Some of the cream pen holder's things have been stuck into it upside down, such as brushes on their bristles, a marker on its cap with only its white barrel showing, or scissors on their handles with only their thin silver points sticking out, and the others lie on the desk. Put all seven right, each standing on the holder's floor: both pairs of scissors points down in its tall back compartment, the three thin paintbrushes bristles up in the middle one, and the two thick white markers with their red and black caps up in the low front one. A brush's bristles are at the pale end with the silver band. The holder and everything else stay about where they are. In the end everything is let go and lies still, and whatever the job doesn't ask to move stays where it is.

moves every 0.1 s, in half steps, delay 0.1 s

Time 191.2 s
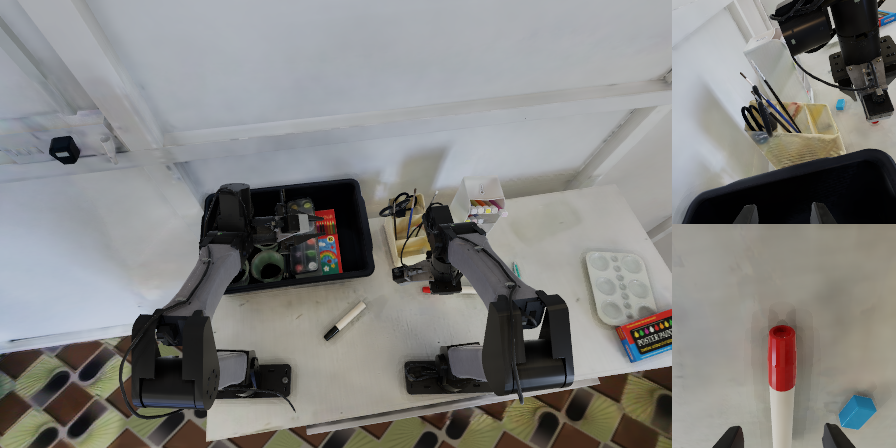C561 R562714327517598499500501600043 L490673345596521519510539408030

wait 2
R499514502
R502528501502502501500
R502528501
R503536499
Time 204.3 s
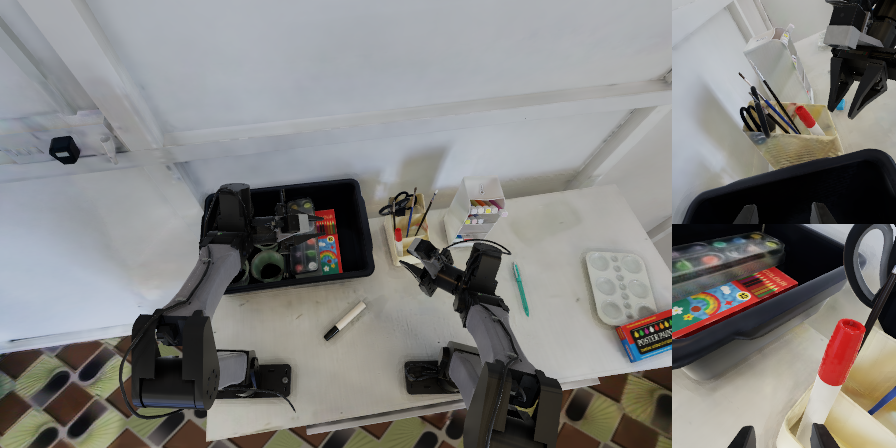C561 R536701339430540559558484580031 L490673345596521519510539408030

R468526420486466455500
R474522422488466454500
R482516428489468452500
R485512432491468453500
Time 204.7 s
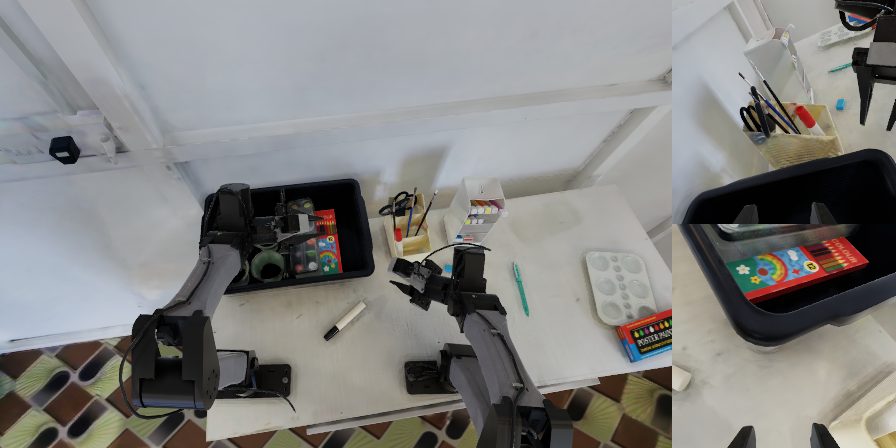C561 R530705328431558544538477590031 L490673345596521519510539408030

R486506442491468453500
R487502451491470453500
R483496463491470451513
R481496468491472451513
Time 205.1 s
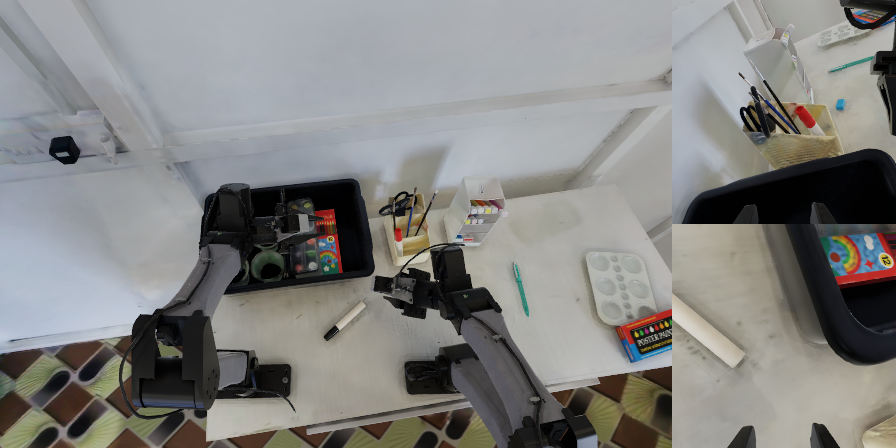C561 R525706320439573530514473595034 L490673345596521519510539408030

R477500473491474451507
R477500475493474451500
R475500475494476454500
R472496476498476455500
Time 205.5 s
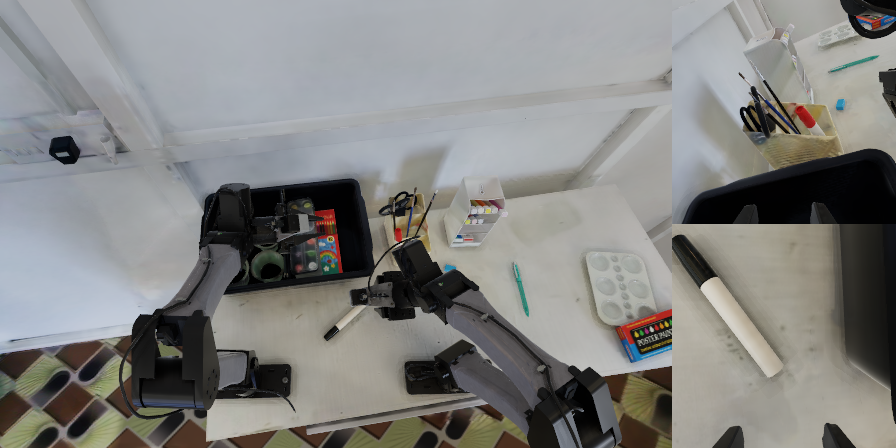C561 R518707316454587516488476596043 L490673345596521519510539408030

R470498475498476455500
R470498475501476454500
R468500475503478454500
R469500473503476453500
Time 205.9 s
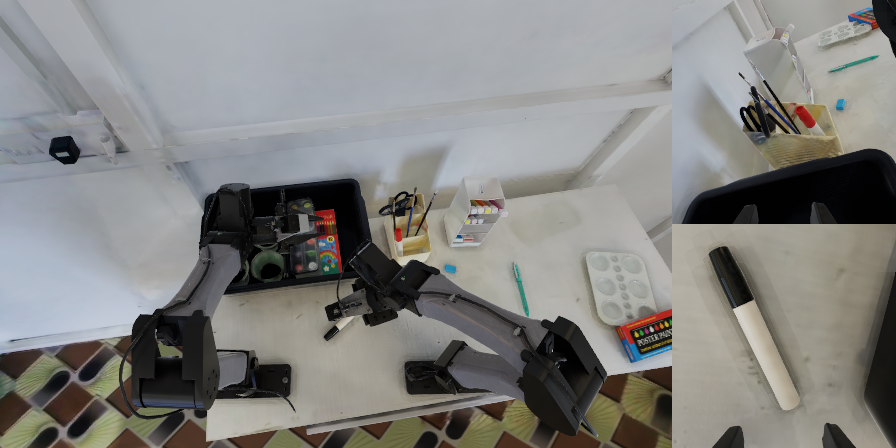C561 R509709312470595509466480592043 L490673345596521519510539408030

R472504471503476453500
R475506475505478453500
R491500482504486463500
R499500485503490467500
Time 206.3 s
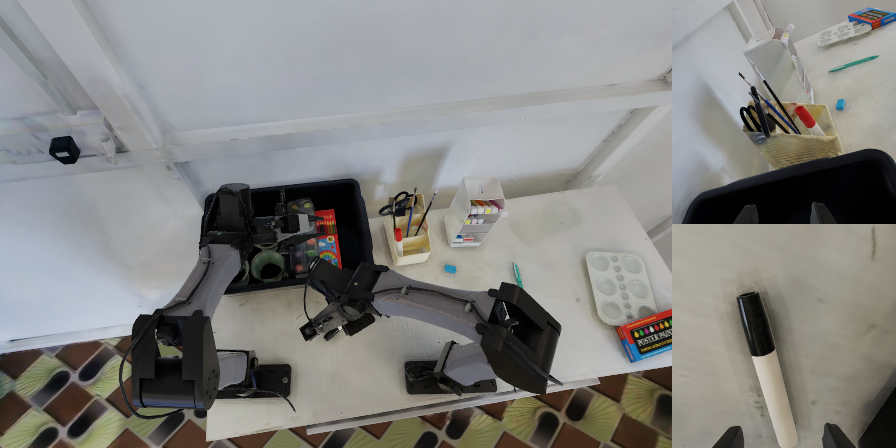C561 R500712307488599508448487584043 L490673345596521519510539408030

R503498486502492469500
R499498483502492469500
R502498482501492471500
R509494486502494475500
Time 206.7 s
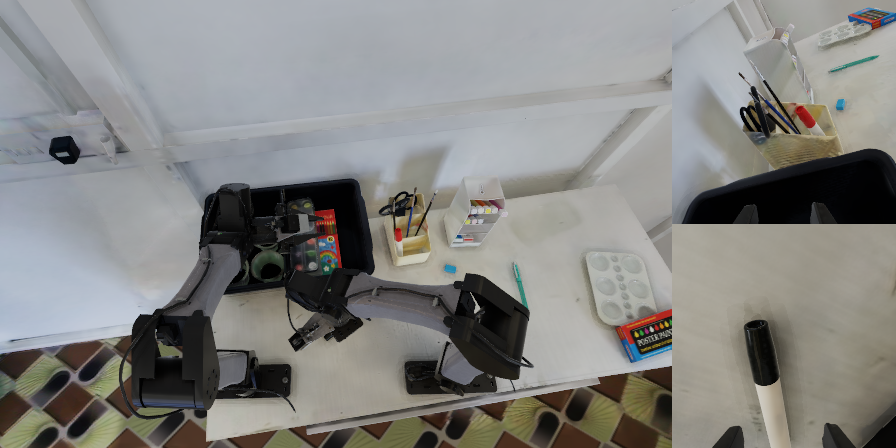C561 R496714305498600509441492580043 L490673345596521519510539408030

R512494489501496477500
R512494489501496477500
R508496488501494477500
R508496488500494475500
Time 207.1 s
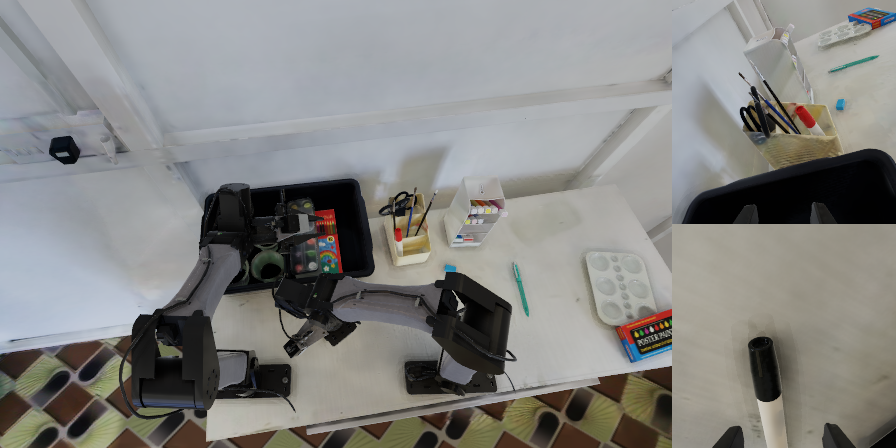C561 R494715303504599510438494578043 L490673345596521519510539408030

R513492492501496479500
R519490494499500483500
R525486496499502485500
R525486496499502485500
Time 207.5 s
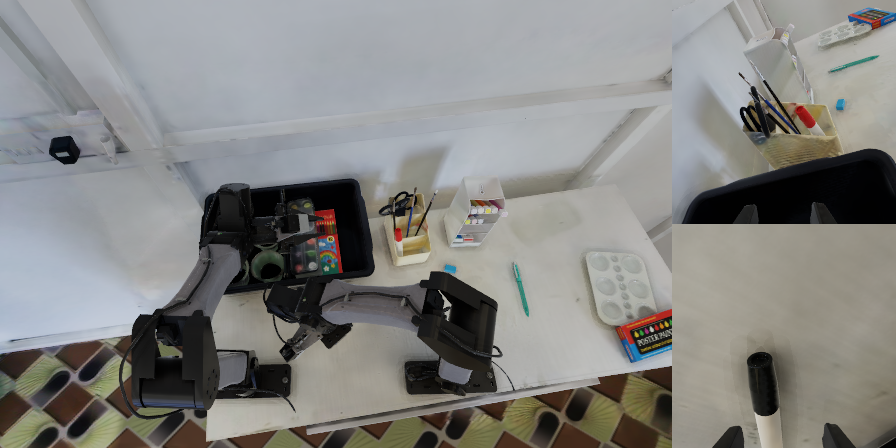C561 R493716303507599511436496577043 L490673345596521519510539408030

R523486495498502487500
R522486497500500487500
R520490496500500487500
R521494494499500489500
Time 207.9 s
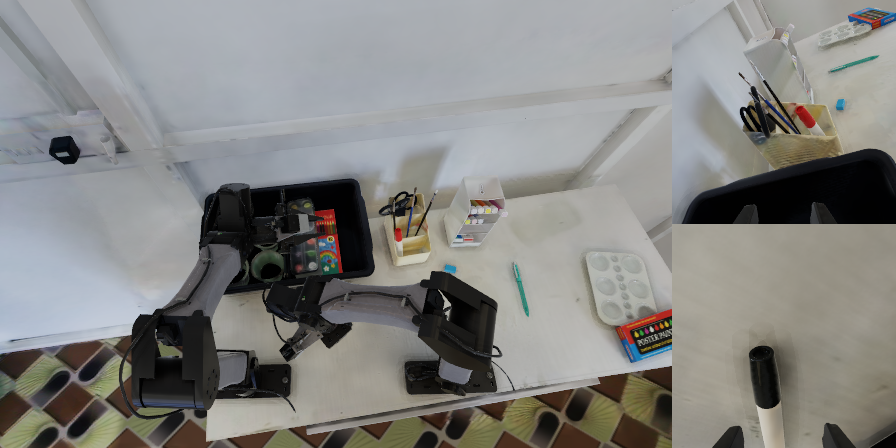C561 R493715303509599511436497577043 L490673345596521519510539408030

R516496495499500491500
R512498496498500493500
R505500497
hold
